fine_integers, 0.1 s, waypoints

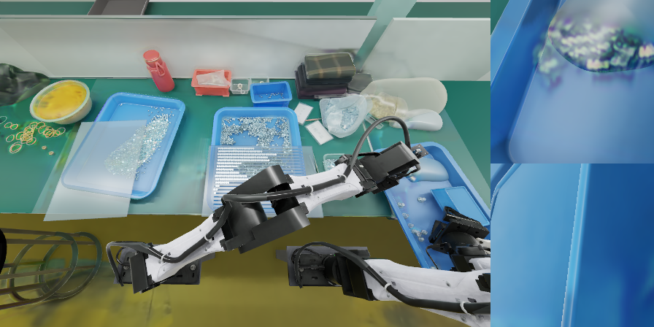R 132 -552 32, 70 -46 -54, -61 -1 -79, 48. L 264 -407 47, 31 -75 -59, -93 -38 0, 0. Camera 52 2 559, 41 1 -91, 1 -100 0
13196,-55210,3211,-15569,19756,-13104,4807,26447,-40712,4694,20133,-13512,10251,0

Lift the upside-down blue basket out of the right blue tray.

13959,-56077,5557,-15528,19697,-13738,4755,26370,-40409,3928,20464,-13611,10001,0
